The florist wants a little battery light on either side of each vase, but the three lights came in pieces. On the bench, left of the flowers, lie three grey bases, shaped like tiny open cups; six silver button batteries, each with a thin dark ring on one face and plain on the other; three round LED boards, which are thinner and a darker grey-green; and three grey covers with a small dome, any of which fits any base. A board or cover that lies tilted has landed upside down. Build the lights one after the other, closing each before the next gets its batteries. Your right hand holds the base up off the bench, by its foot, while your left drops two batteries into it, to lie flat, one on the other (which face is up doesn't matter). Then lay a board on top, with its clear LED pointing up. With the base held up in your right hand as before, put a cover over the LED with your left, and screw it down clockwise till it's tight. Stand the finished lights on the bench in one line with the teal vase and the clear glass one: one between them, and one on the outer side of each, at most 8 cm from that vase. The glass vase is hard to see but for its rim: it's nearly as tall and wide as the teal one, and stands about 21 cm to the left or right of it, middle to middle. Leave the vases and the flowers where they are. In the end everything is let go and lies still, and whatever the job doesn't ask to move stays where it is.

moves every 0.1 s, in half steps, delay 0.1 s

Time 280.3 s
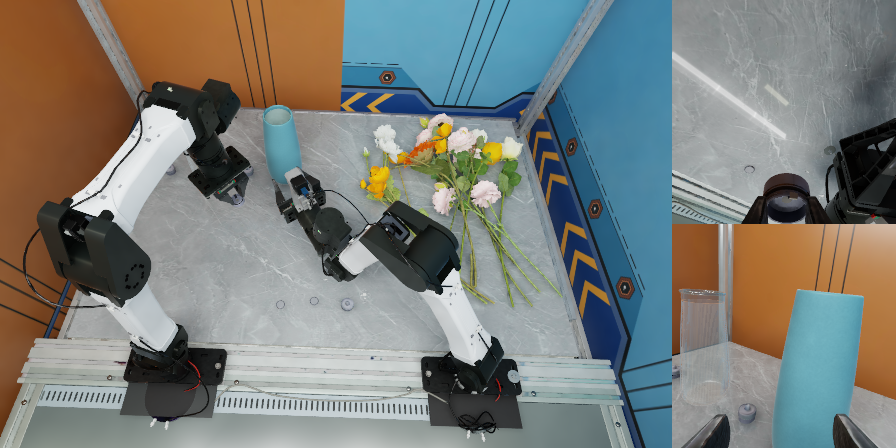C559 R474674383447483583585489552059 L454663361514599501572489568022

R442532455497484497500 L500506500
R444530451497484497500 L500504503
R440530444497482497500 L500504503
R445530450497484497500 L500504503
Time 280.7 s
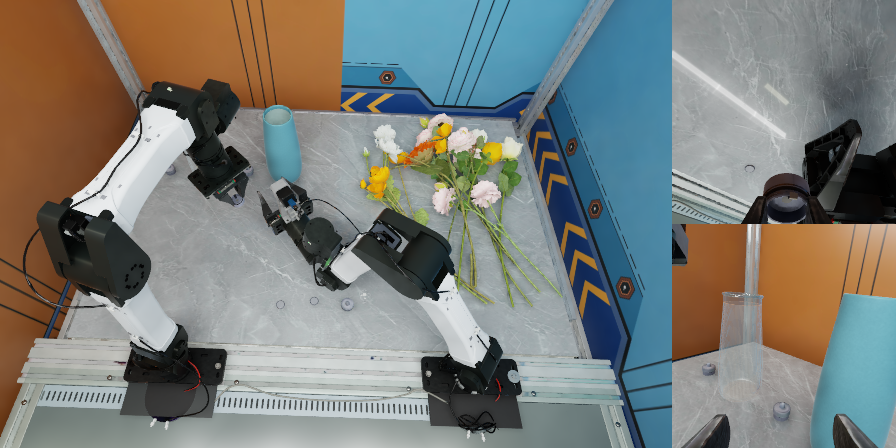C559 R466674375441483579581489558059 L454663361514599500572490568022

R452530457497486497500 L500504503
R462530467497488497500 L500504503
R464530470497490497500
R466530469497490497500
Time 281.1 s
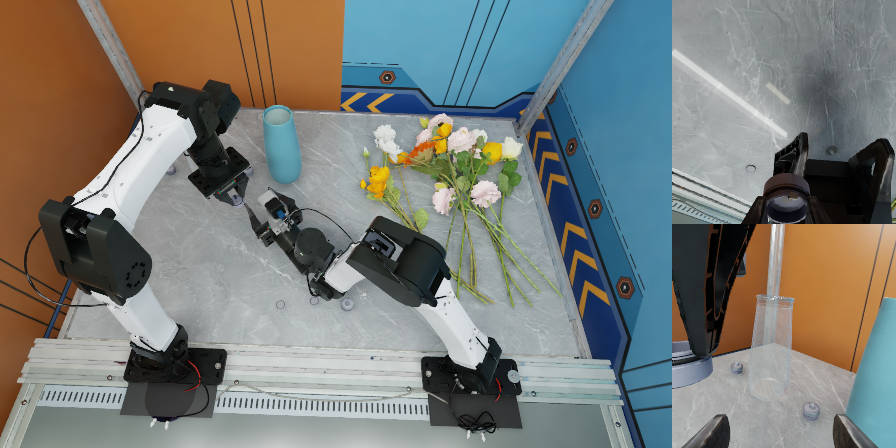C559 R461674369437483575577489562060 L454664361514599499572490568022

R467530473497490497500
R471532478497492497500
R475532482497492497500
R475530482499492496500
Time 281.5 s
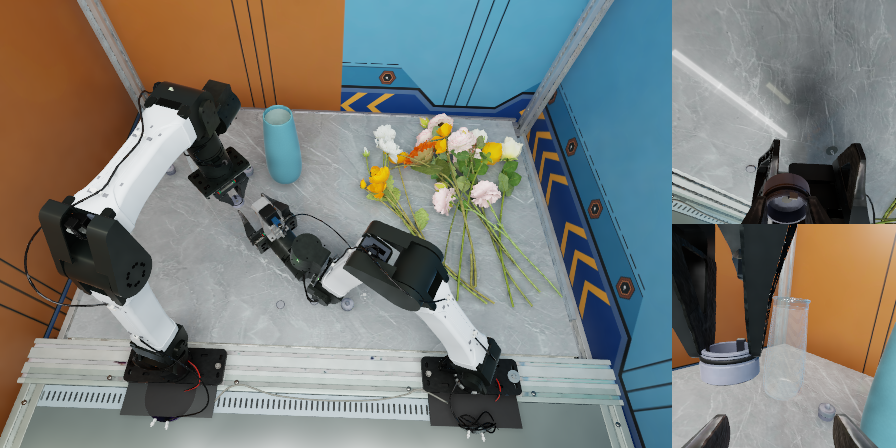C559 R458675365434483573575489565060 L454664361514599499572490568022

R475530482499492496500
R474530481499492496500
R475530485497494497500
R479530489497494497500
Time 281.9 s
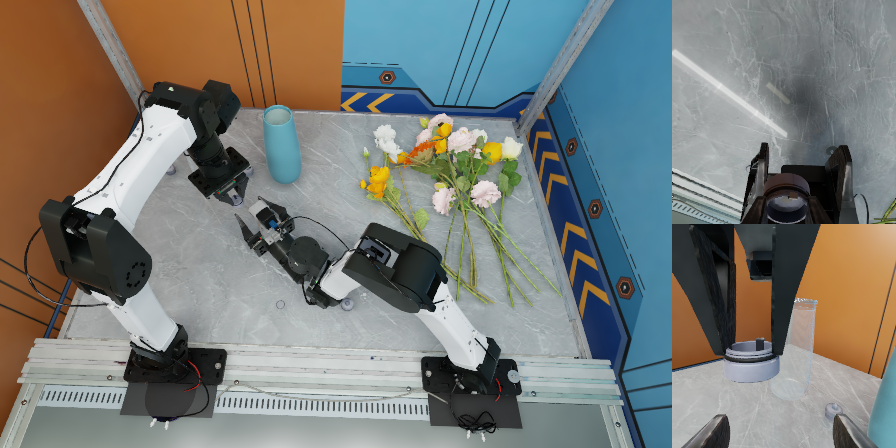C559 R457674363433483572574489566060 L454664361514599499572490568022

R483530494499496496500
R486530497499496496500
R485530498
R485530498496496496500
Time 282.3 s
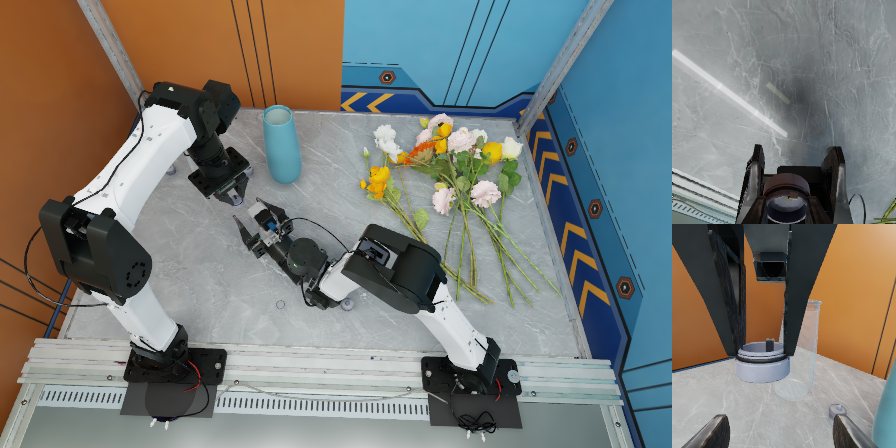C559 R456675363433482572574489567060 L454664361514599499572490568022

R487528498496496496500
R490518495
R493508495
R496506498
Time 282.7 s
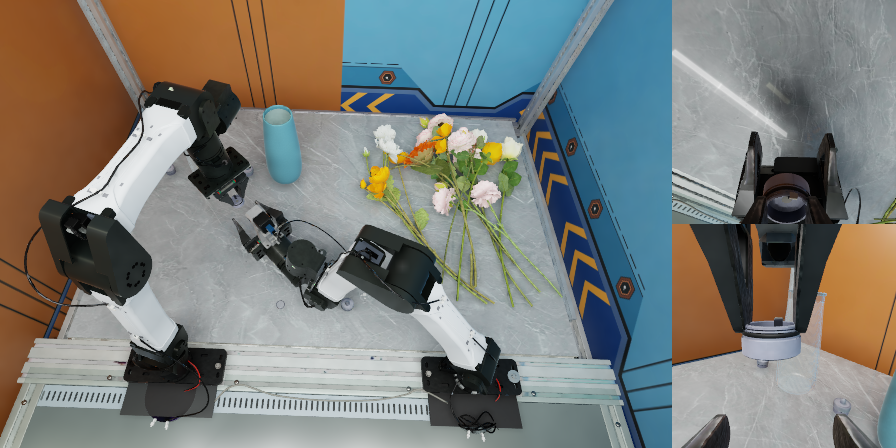C559 R455678362432484571573489568060 L454664361514599499572490568022

R497504500
R499504501
R501504501
R501504501
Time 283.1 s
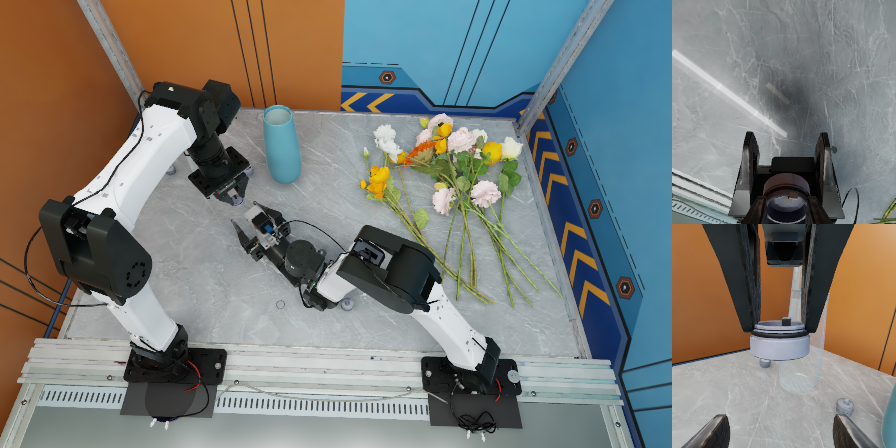C559 R455678362431484571572489568060 L454664361514599500572490568022

hold
hold
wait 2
L503516500
L506528500
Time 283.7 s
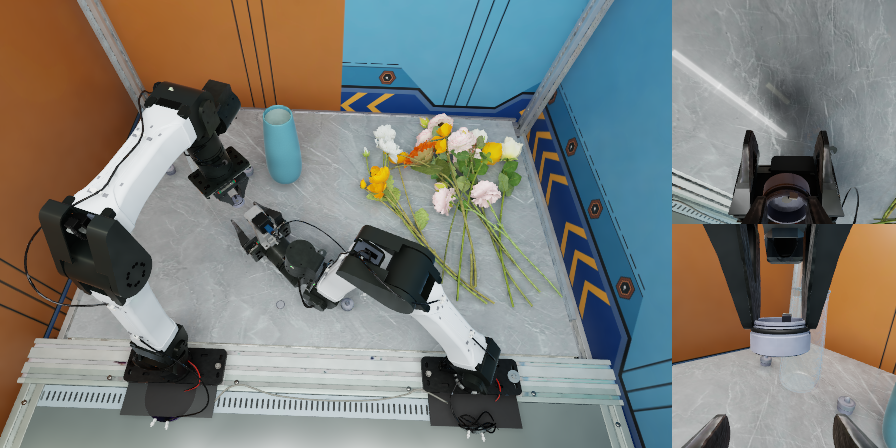C559 R455678362431485571572489568060 L454665361514599500572490568022

L509538497
L507530496
L507522499
L507518499
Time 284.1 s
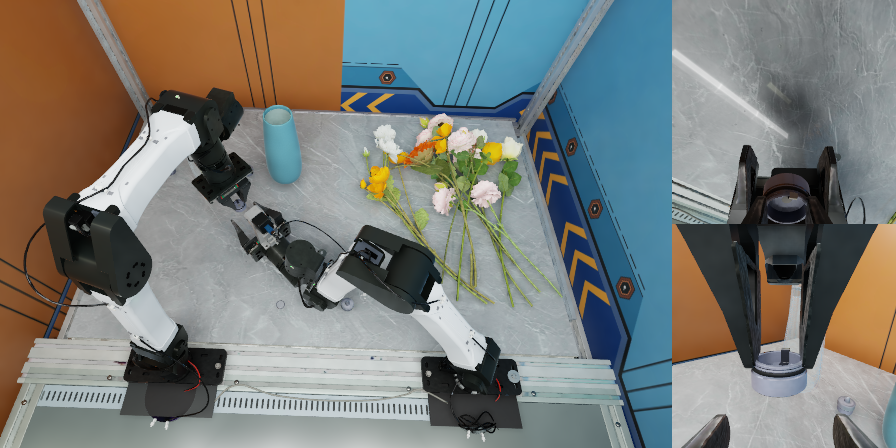C559 R455678362431485571572489568060 L454669362514599499572491568022

L507520496
L509518495
L509518495
L510518493
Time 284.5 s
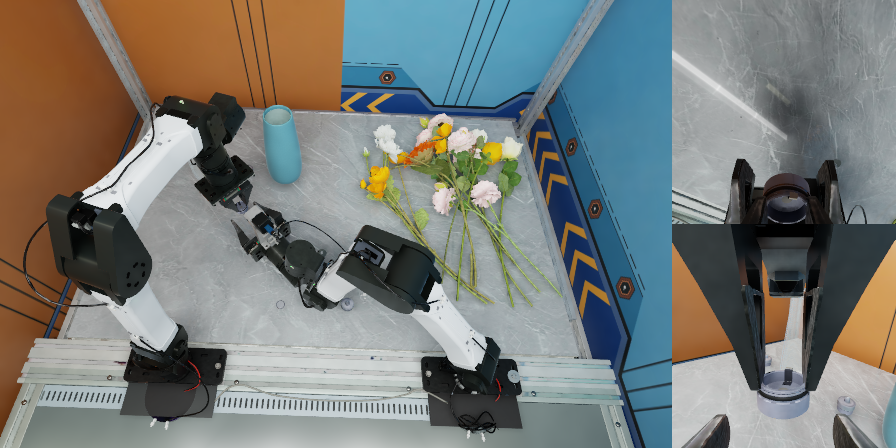C559 R455678362431485571572489568060 L455672362514599499572490568022

L509514492
L507508493
L505502493
L503500492
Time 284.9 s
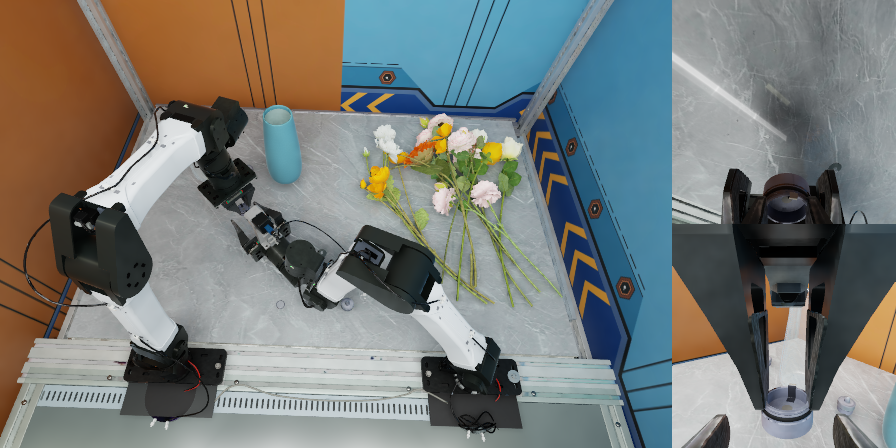C559 R455678362431485571572489568060 L455674362514599500572490568022

L503502489
L503502489
L502498490
L503494494
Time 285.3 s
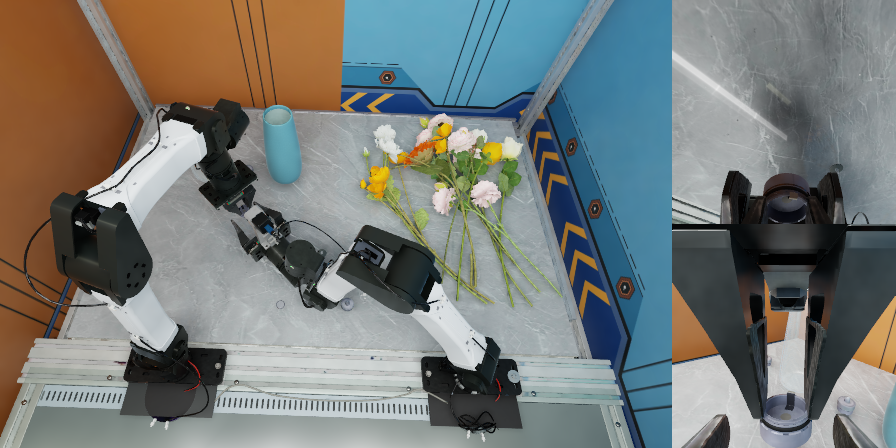C559 R455678362431485571572489568060 L456675361513599499572491569022

L500492497
L500494497
L499496499
hold
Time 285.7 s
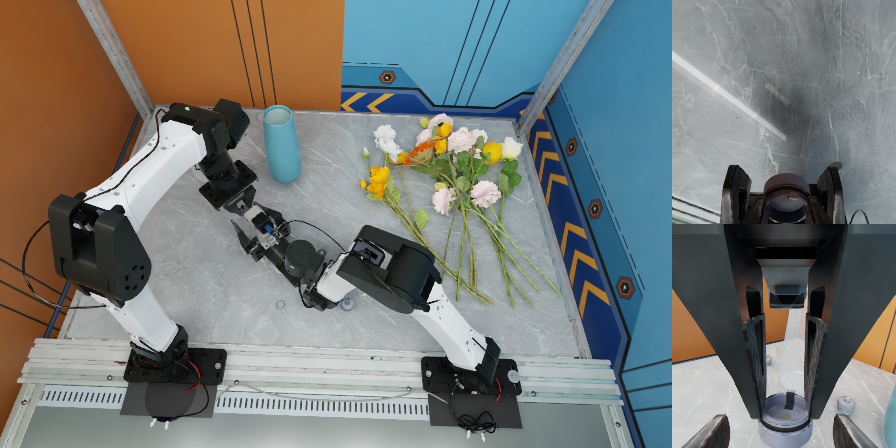C559 R455678362431485571572489568060 L456674361514599500572490569022

hold
hold
R500500500501502499460
R500500500501500499460
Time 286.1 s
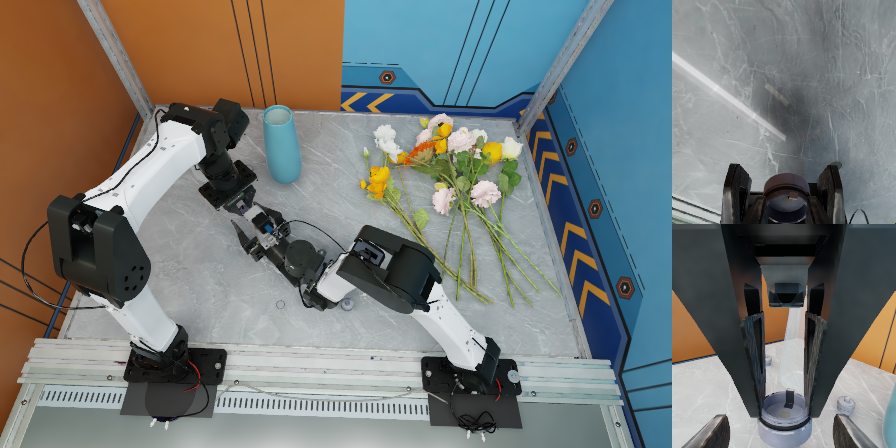C559 R455678362431485571572489568042 L456674361514599500572490569022

R501500501500502500460
R499500499501500499475
R500500500501500499475
R500500500501500499475
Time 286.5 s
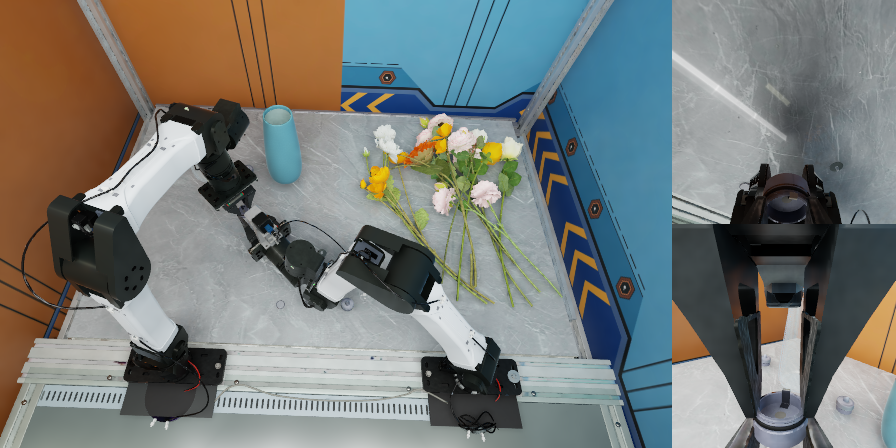C559 R455678362431485571573489568025 L456674361514599499572491569022

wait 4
L501500501499500499516
L501500501499500499516
L501500501500500500512
hold
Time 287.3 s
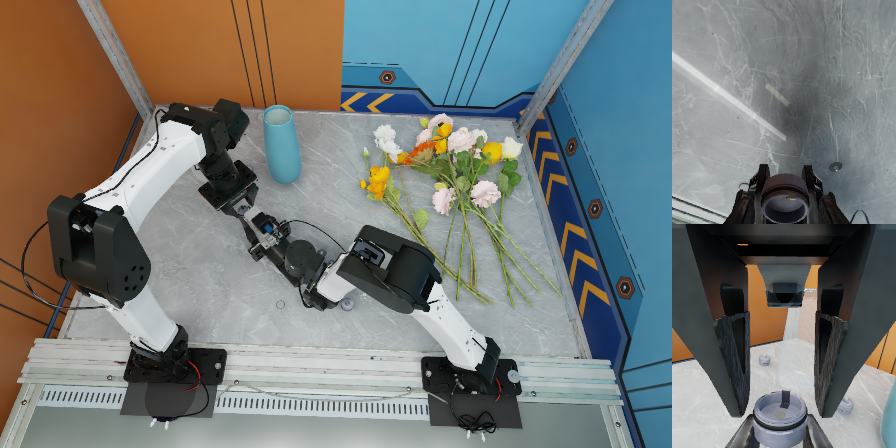C559 R455678362431485571573488568025 L456674361514599500572490569037

hold
hold
L497478500
L494456500
L494458500
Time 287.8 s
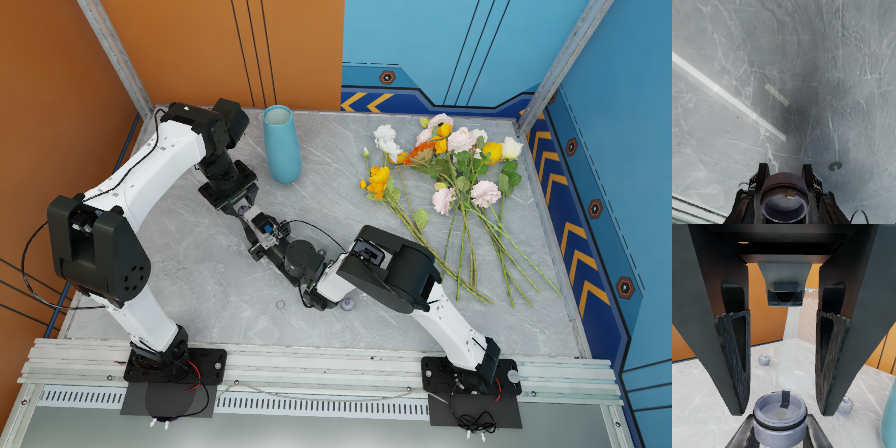C559 R455678362431485571573488568025 L456672361514599501572489569037

L494476497
R516500523499506501490 L493500490493500501500
R535500549499512501490 L493504490493500501500
R548500567499516501490 L496504496
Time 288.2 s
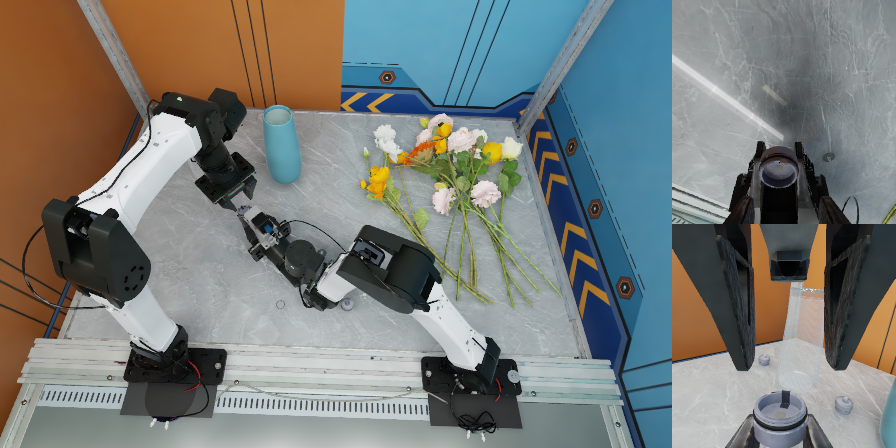C559 R456678364432485572573488567025 L456668361514599501572489569037

R561500580499520501490
R562498579500520503490
R561500572500518503490
R561498566500518503490 L491500476501500501500
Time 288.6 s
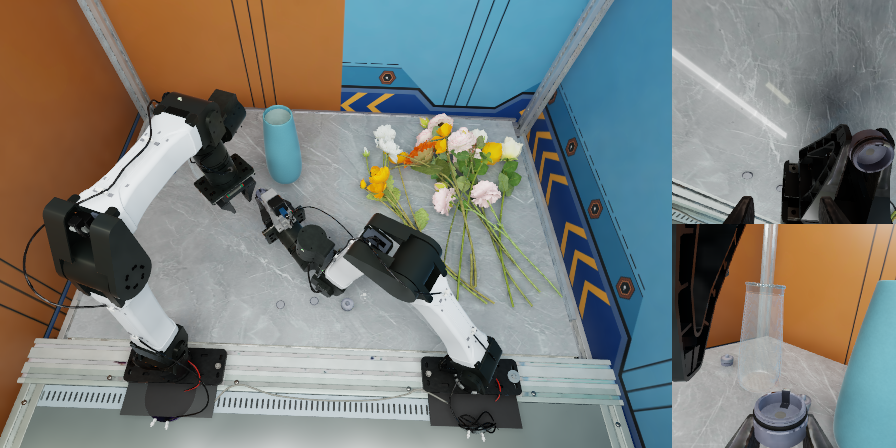C559 R466678377441485579580488558025 L455669361514599499572491569037

R564496563500518503490 L481502447501500504500
R566494562500518503490 L472502420
R547492541500512503490 L477492437507500505500
R549482539500512503490 L487496441508498506500
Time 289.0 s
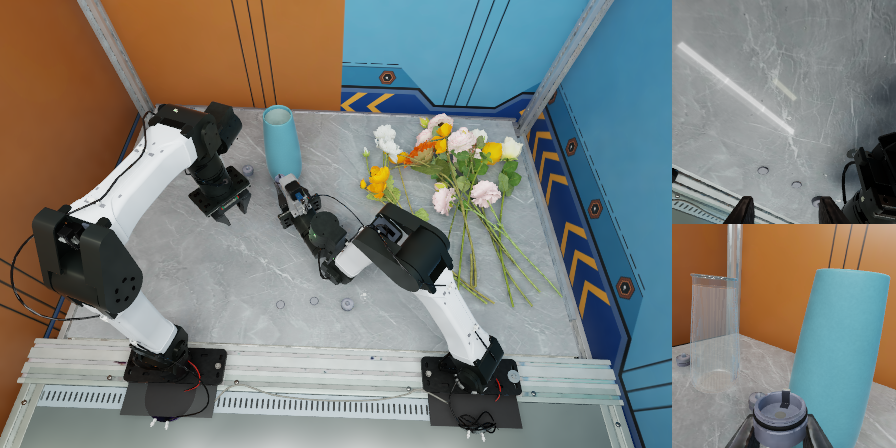C559 R476679387449486585586488550025 L452670351513599497572493569037

R558476539500514503490 L495510436508500509500
R569468545503516503490 L499524416504498513500
R557460538504514504490 L499514441505496509500
R533454521505508506490 L505514449508494509500
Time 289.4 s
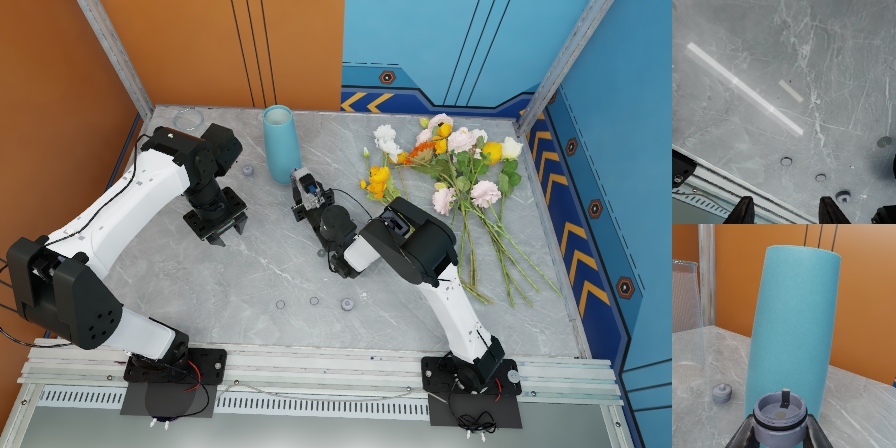C559 R486682393455488589589487543025 L453672339509599496574496567037

R508452503507502507490 L511524447508494509500
R500454497505500506490 L515536428507496513500
R500456497505500506490 L510524449508492509500
R499456499505500506490 L510522455510490507500
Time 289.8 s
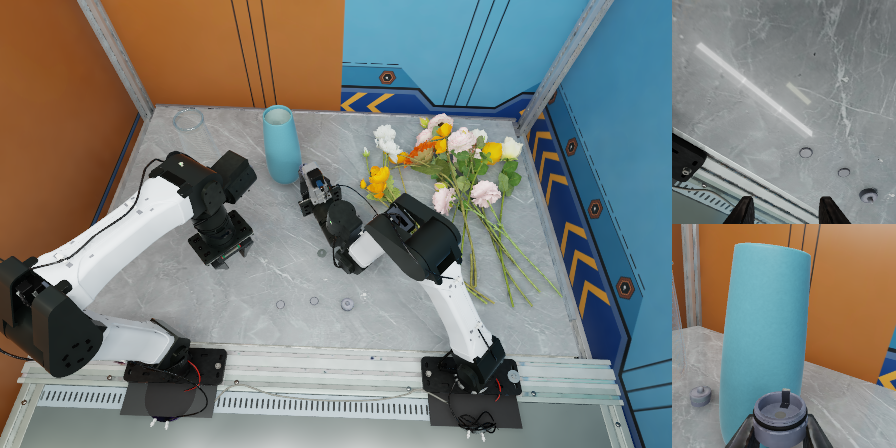C559 R487680394456488589590487542025 L456676329505600496576499565037

R499462499505500506490 L513528452510488507500
R499478499 L517536433508492509500
R497496500 L512526451507490507500
L520534468508488503500
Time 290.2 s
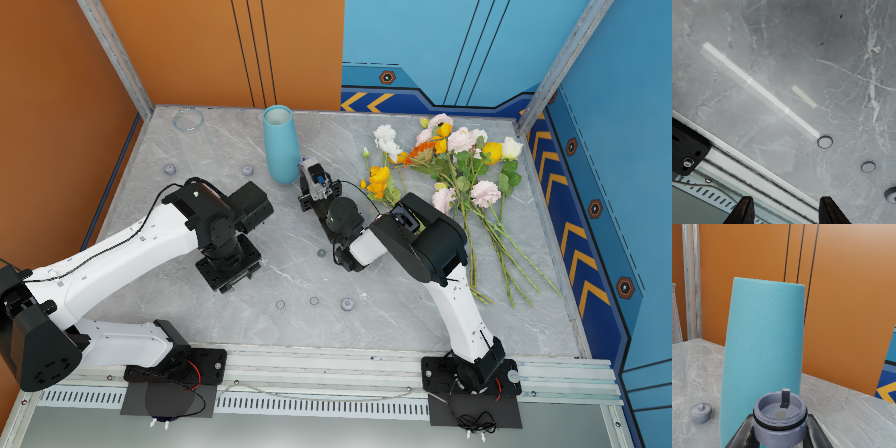C559 R487675394457484589590488542025 L459681318501600496577502564037

L531546474510486502500
L539558469508490503500
L548562491508490500500
L550558519507488499500
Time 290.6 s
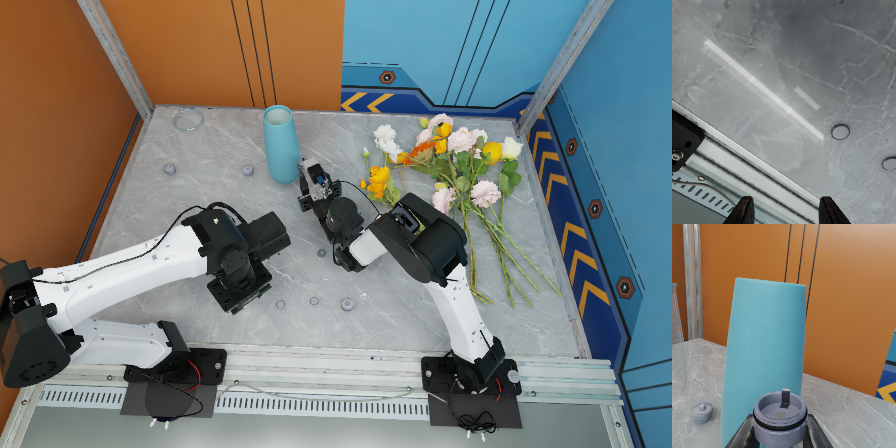C559 R487675394456484589590488542025 L464688313500600497576502565037

L547554533509488497500
L541546533509492497500
L527532524509494497500
L521528519507496499500
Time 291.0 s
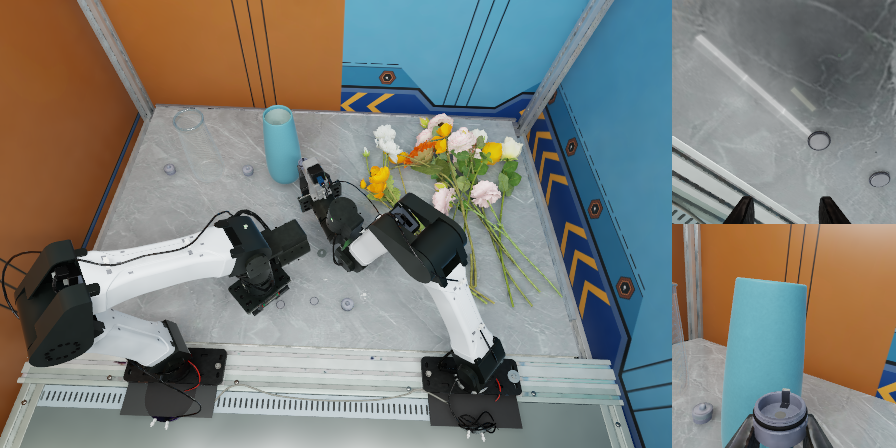C559 R487675394456484589590488542025 L471695317500600497574502568037

L515524516507496499500
L514524515506496500500
L511522512506498500500
L508520512
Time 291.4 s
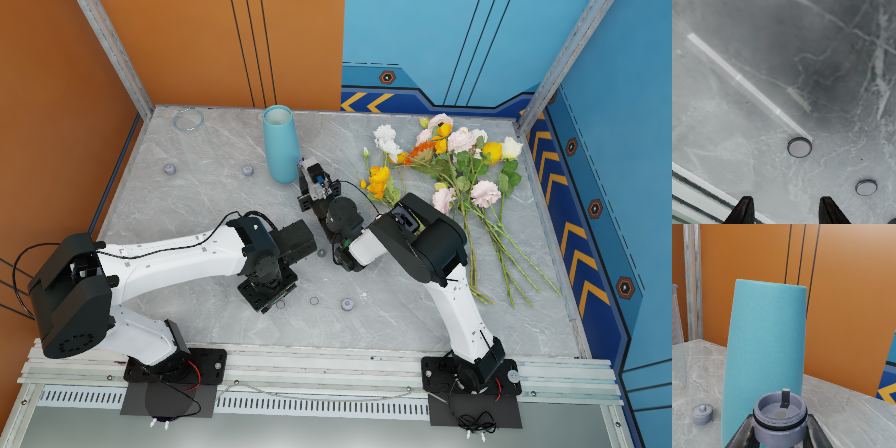C559 R487675394456484589590488542025 L474698319501600498573500568037

L508518512
L507520510
L505518509
L504512507
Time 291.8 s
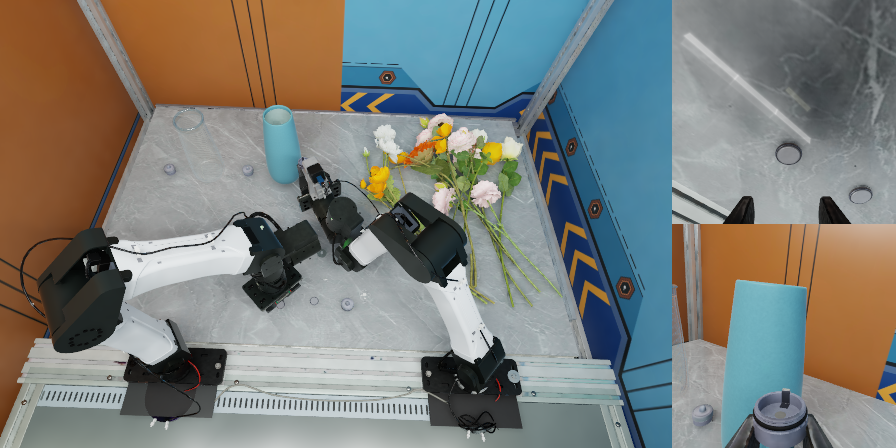C559 R487675394456484589590488542025 L475700320502600498573500568037

L500508506
L498506504
L497504503
L496504504
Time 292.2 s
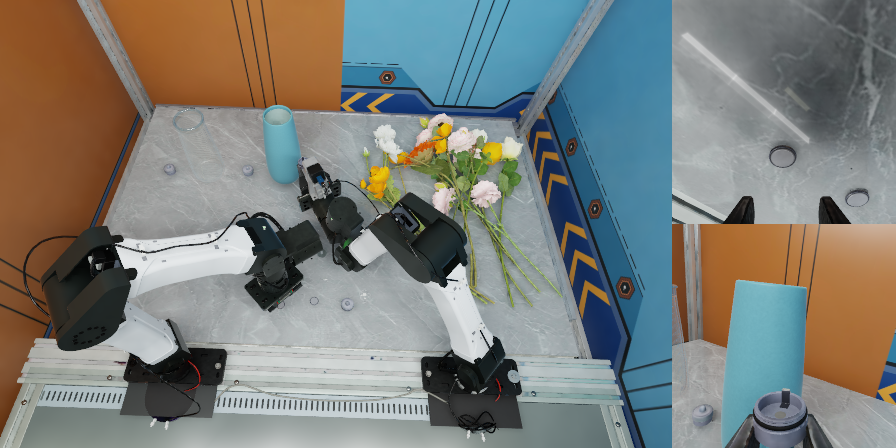C559 R487675394456484589590488542025 L476700320502600499573500568037

L494504503
L496504501
L494504500
L496504498
hold
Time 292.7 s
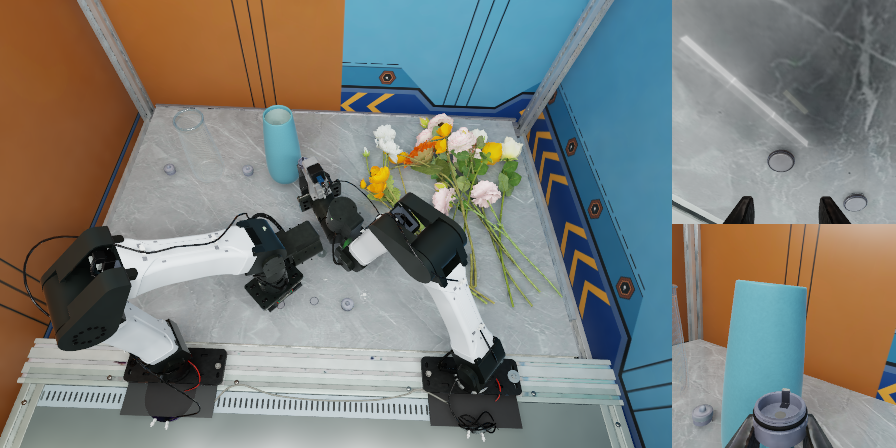C559 R487675394456484589590488542025 L475701321501600500573499569037

hold
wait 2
L499514499
L499524499
L499530499
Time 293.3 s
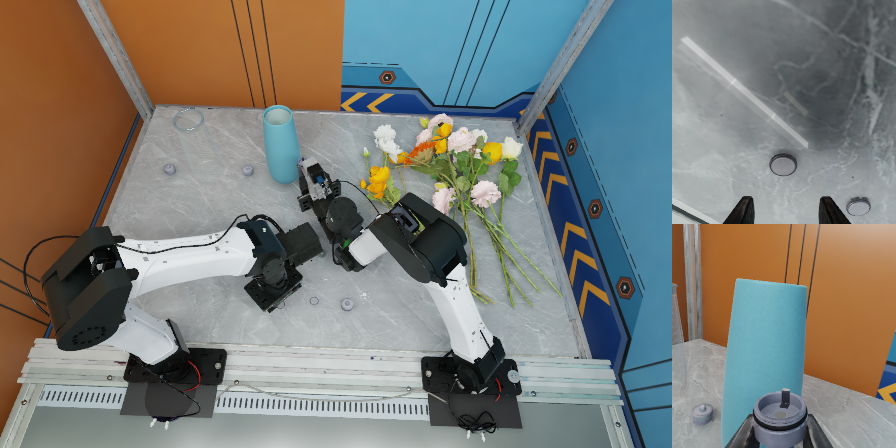C559 R487675394456484589590488542025 L475703320500600500573500569037

L504522502
L506520503
L506518503
L503520503
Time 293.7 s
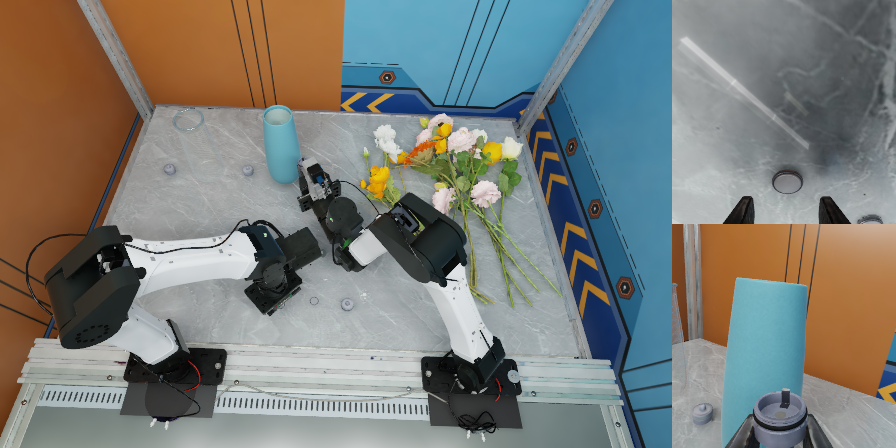C559 R487675394456484589590488542025 L475706320501600500573499569037

L501522501
L501522501
L501520501
L503512503
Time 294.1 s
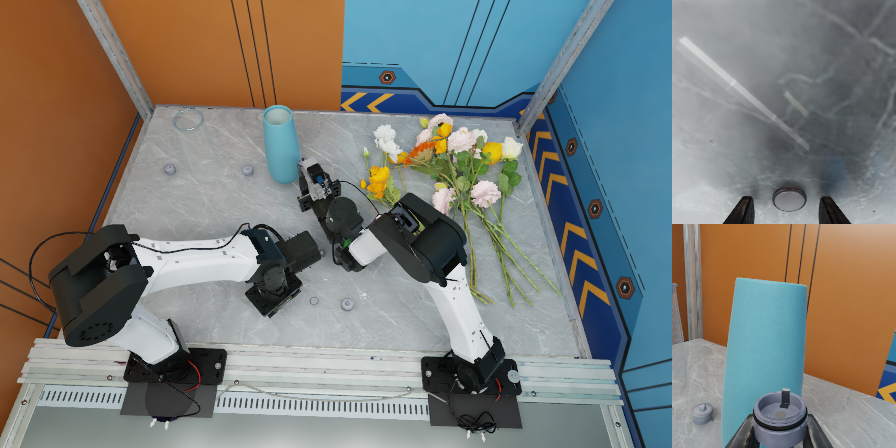C559 R487675394456484589590488542025 L474709320501600500573499569037

L503508503
L503504503
L503504503
L503504503
L503504503
L503504503
L503504503
L503504503
L503504503
L503504503
L503504503
L504504502
L504504502500500500473
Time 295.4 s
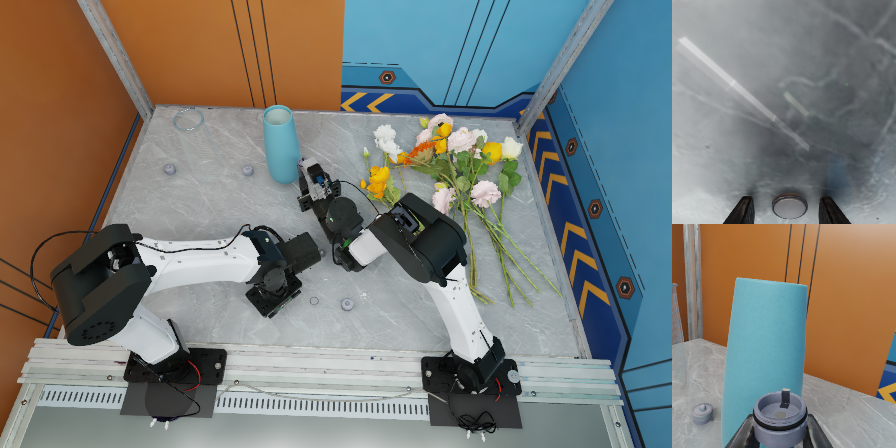C559 R487675394456484589590488542025 L474709320501600500573499569037

L503504503500500500473
L503502503500500500485
L504502502500500500493
L504502502500500500493
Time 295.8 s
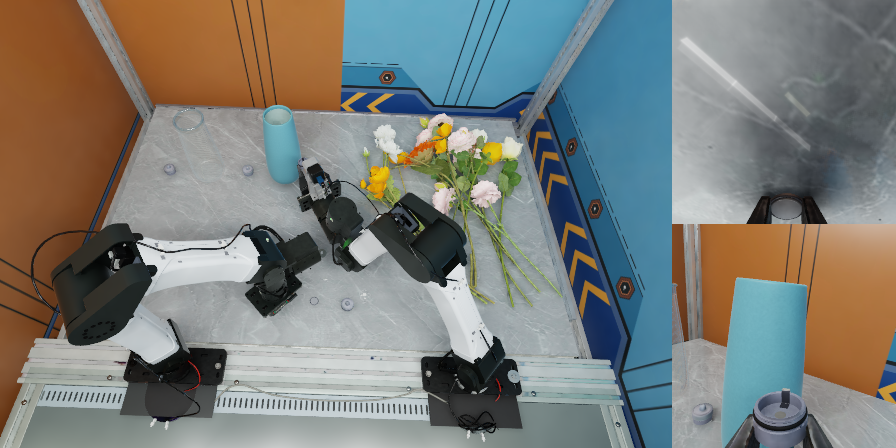C559 R487675394456484589590488542025 L474709320500600500573500569018

L503502503500500500493
L503502503
L504502504
L506502503
L506502503
L506502503
L504502504
L504502504
L504502504
L506502503
L506502503
L506502503
L504502504
L503502503
L501472507
L501442510500500497490
L501420513
L488406525500500494490
L473404533500500494490
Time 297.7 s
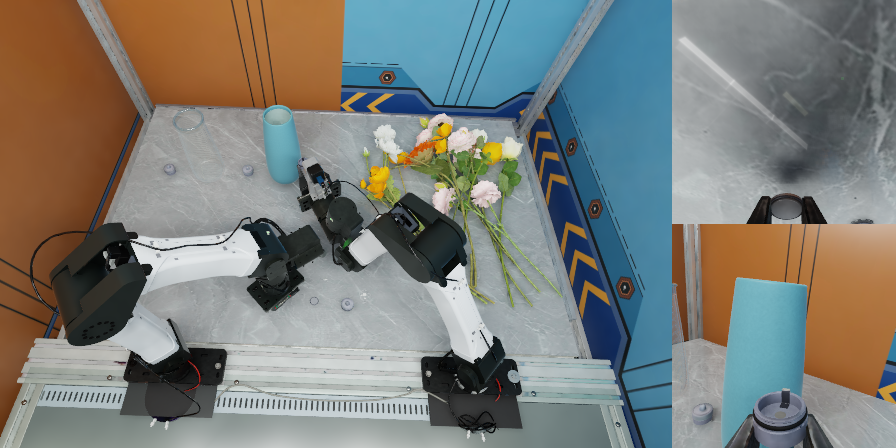C559 R487675394456484589590488542026 L475701324502600502572497570018

L463412534496502496490
L462420535496506496490
L462424538495508494490
L463426537496508493490
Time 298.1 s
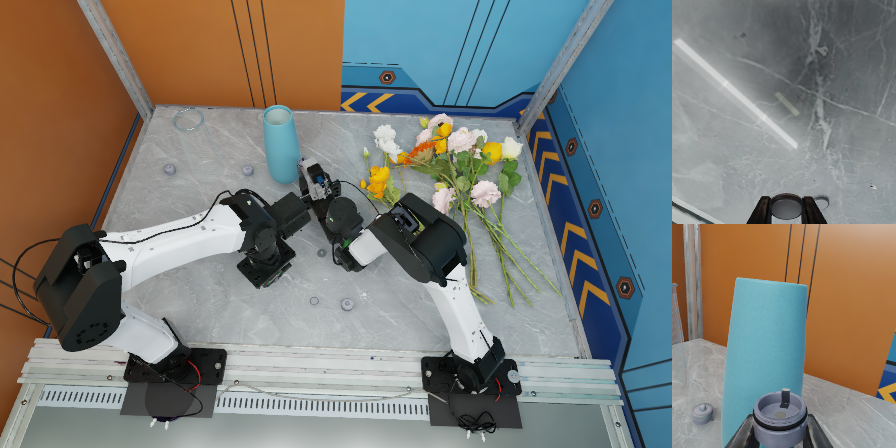C559 R487675394456484589590488542026 L471692332504600502570496571018

L464424541495510491490
L467424541496510490490
L469430540495510491490
L467436538493510493490
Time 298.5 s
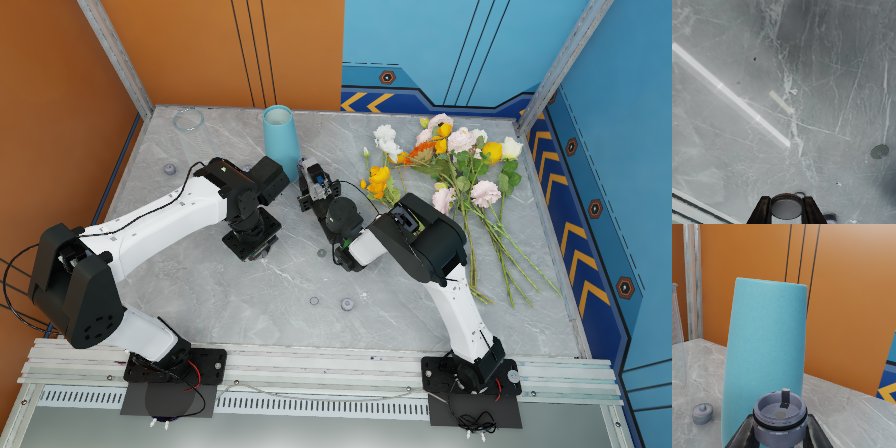C559 R487675394456484589590488542026 L465682343508600504569492572018

L467438538493510493490
L469438537493510493490
L470436539495510491490
L472436540493510490490
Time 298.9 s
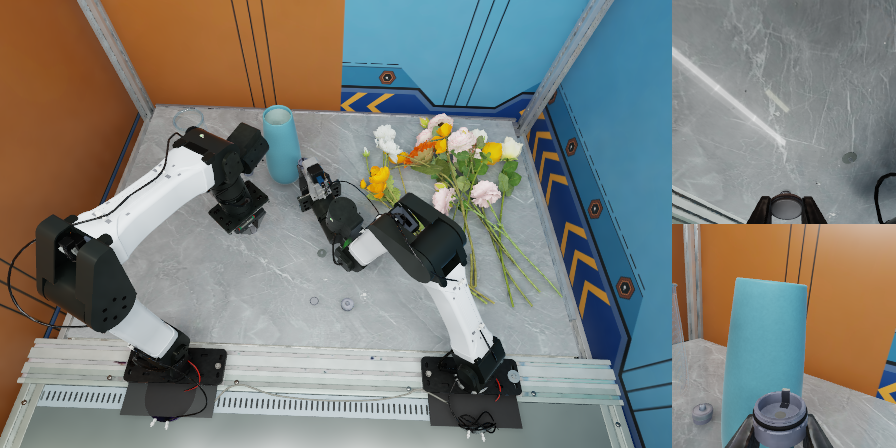C559 R487675394456484589590488542026 L460674353510599503570491571018

L475444532495508491490
R477506484500494500490 L481460521493508493490
R450512467500488500490 L487476507493508495490
R430516453500482500490 L490484507493508495490
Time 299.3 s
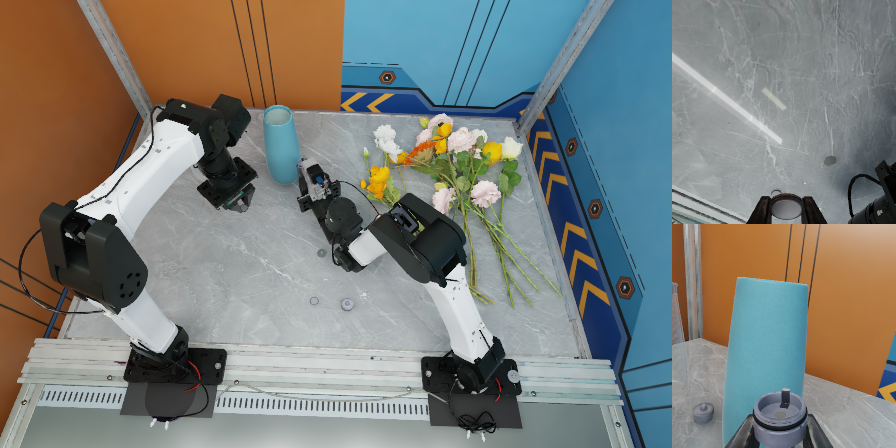C559 R484676392455485588589488544026 L456670360512599502570490570018

R445510464500486500490 L493484504496506496490
R452502463501488501490 L497482500499504496490
R452498457501486501490 L502480493
R443500447501484501490 L502480490
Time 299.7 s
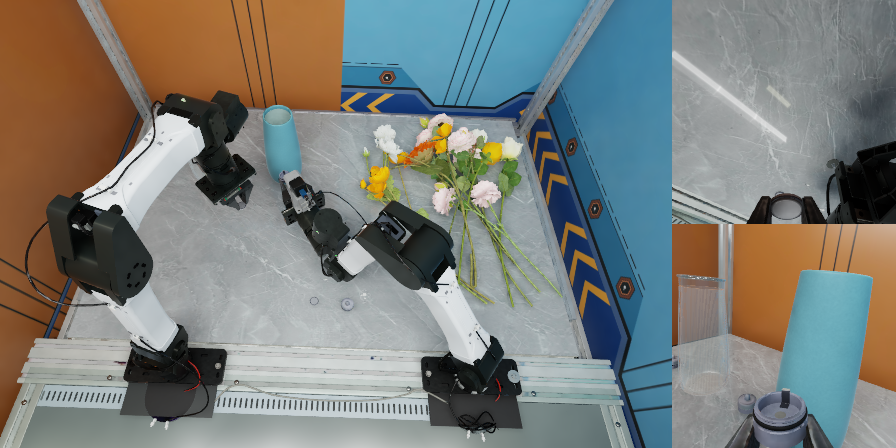C559 R475678386448485584585488551026 L455670362512599500571492569018

R436502434501482501490 L503480492
R436500431501480501490 L503480492
R446496439501484501490 L502480493
R465492459501488504490 L500486494
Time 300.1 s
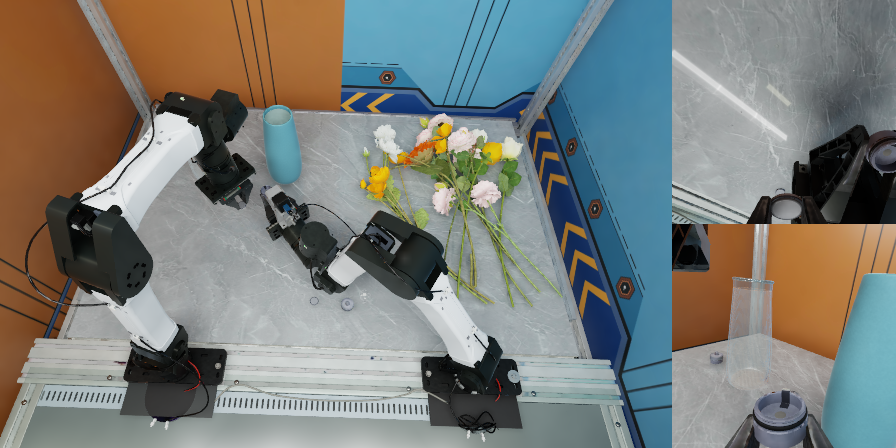C559 R464679374439486578579488560026 L456669361513599499572491569018

R473492465501490504490 L500490494
R478494471501492501490 L499492496
R479494468501492501490 L499494499
R479496468501492501490 L499494501
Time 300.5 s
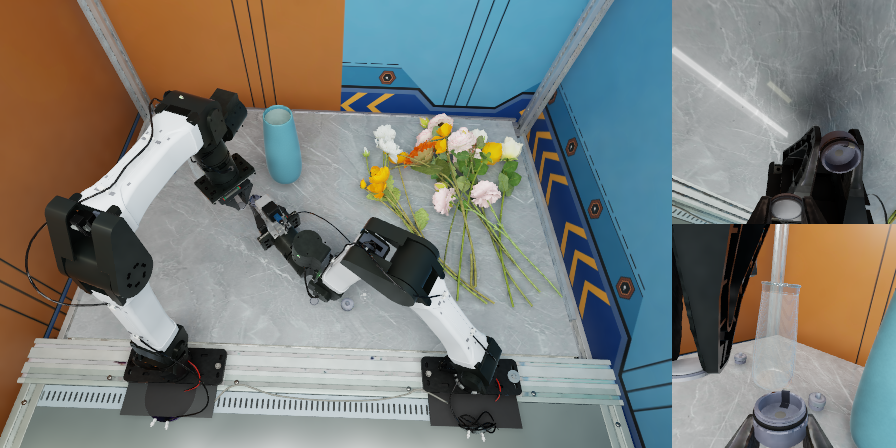C559 R459679369435486575576488564026 L456669360514599498572491569018

R484496474501494501490 L499494501
R488494481 L499496501
R491494484501496501490
R492494486
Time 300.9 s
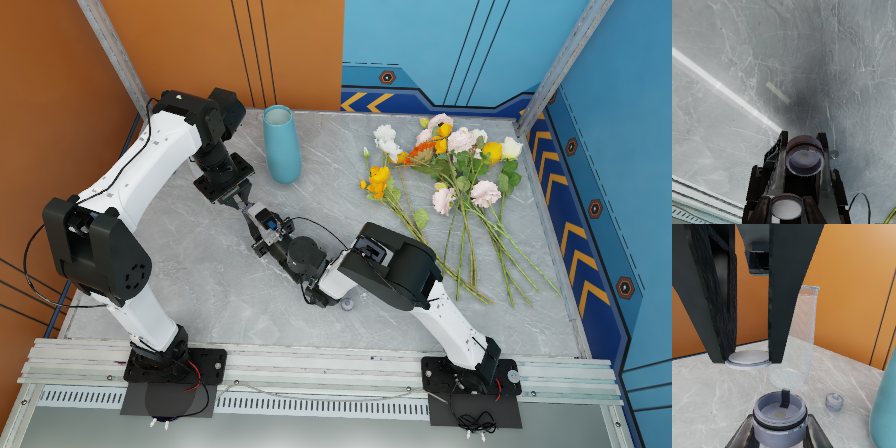C559 R456679364433486573574488566026 L455668360514599499572490569018

R491494487501496501490
R492494486
R493494490
R497494494
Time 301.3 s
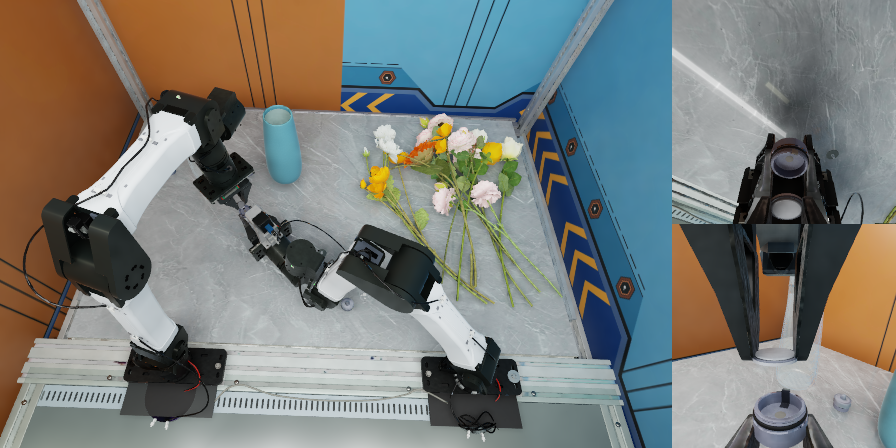C559 R455679362431486571573488568026 L455668360514599499572490569018

R500494500
R501494501
R501494501
R501494501
R501494501
R501496501
R501496501
R501494501
R501496501
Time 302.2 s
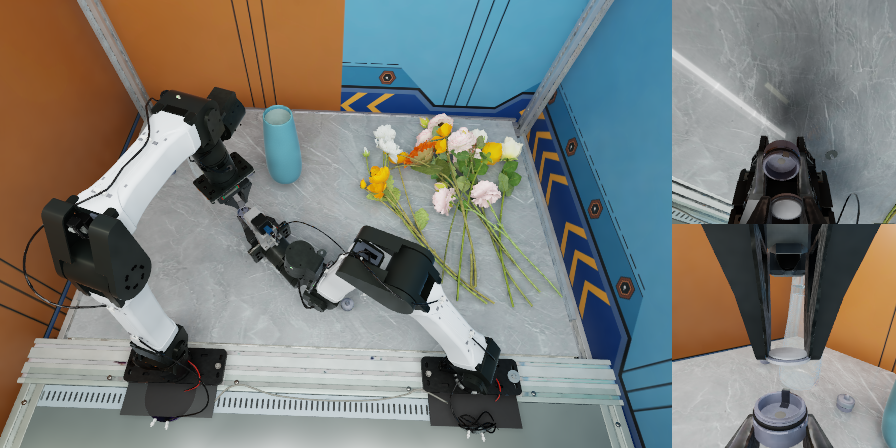C559 R455679362431485571573489568026 L455668361514599500572490569018

R501496501
R501496501
hold
hold
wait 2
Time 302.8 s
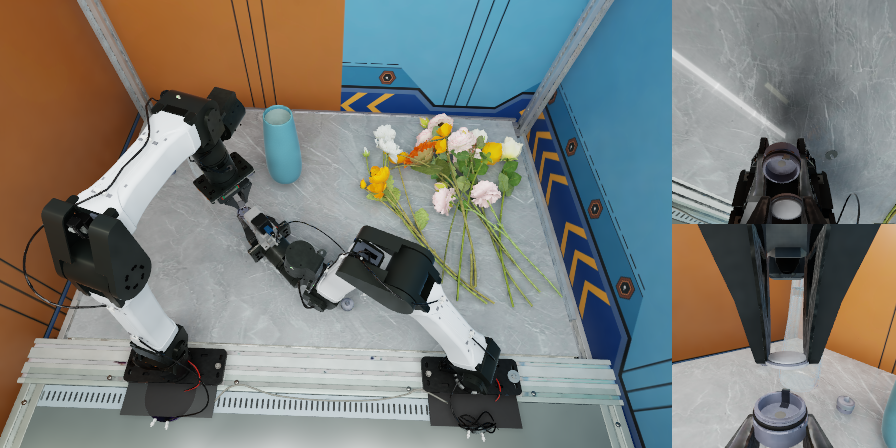C559 R455678362431485571573489568026 L455668361514599500572490569018

hold
L500508500
L500514500
L497520500
L497522500
L499520501
L499518501
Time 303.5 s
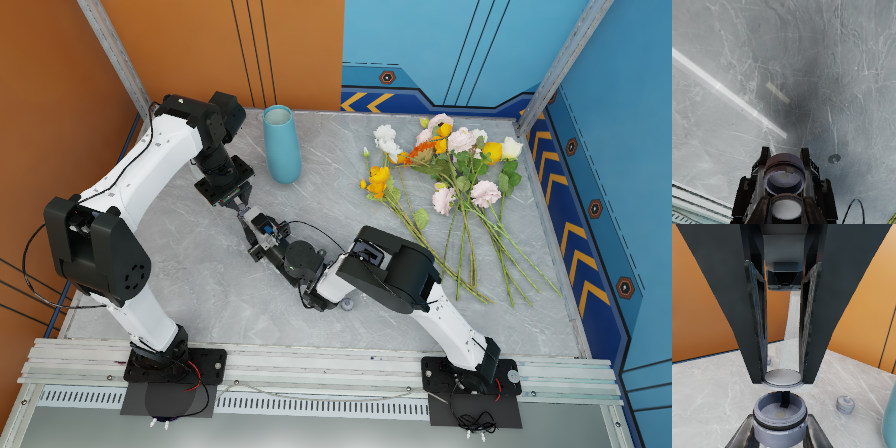C559 R455678362431485571573489568026 L455671361514599499572491569018

L499512501
L499504501
hold
hold
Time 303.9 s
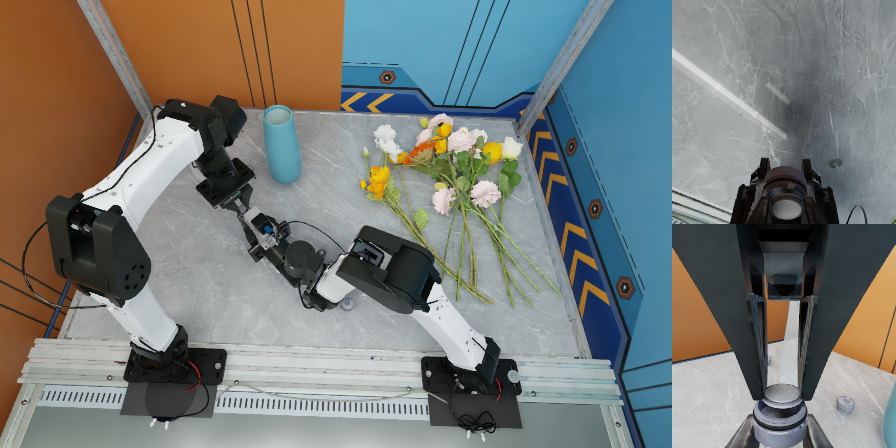C559 R455678362431485571573489568026 L455672361514599499572491569018

hold
hold
L499500499500500500520
L500500497500500500520
L500502497500500500515
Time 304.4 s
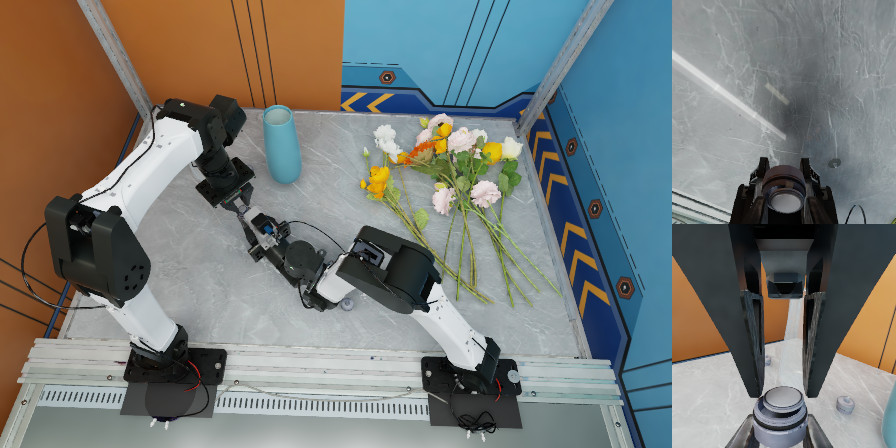C559 R455678362431485571573489568026 L455672361514599500572490569036

hold
hold
hold
L497478500
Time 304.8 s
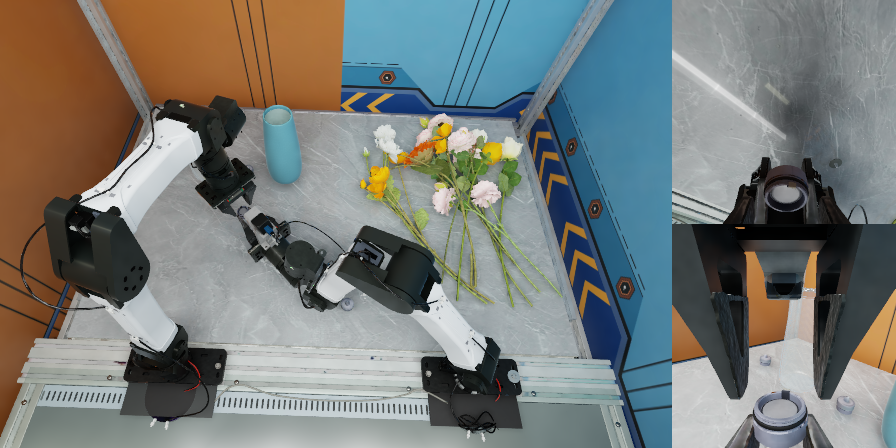C559 R455678362431485571573489568026 L455672361514599500572490569037

L494456500
L494456500
L496470501
R517500525500504500490 L496492493
R535500549500510500490 L497498494
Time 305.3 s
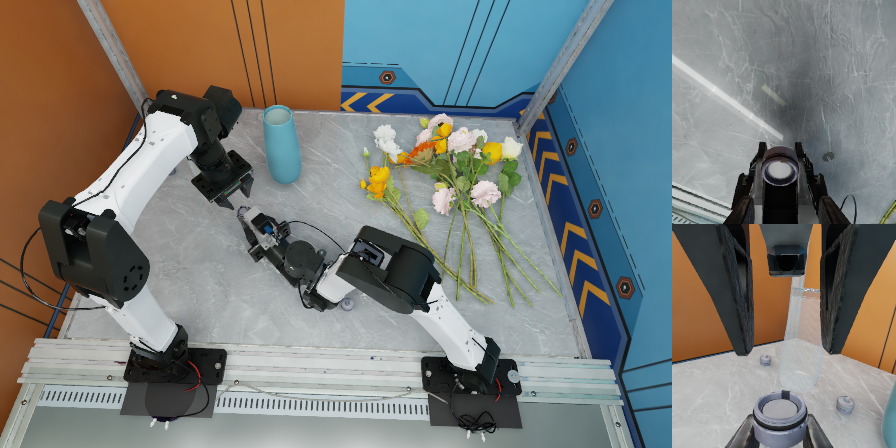C559 R455678362431485571573489568026 L455667361515599501572489569037

R550500568500516500490
R559500579500518500490
R560500573500518500490
R558500569500518500490
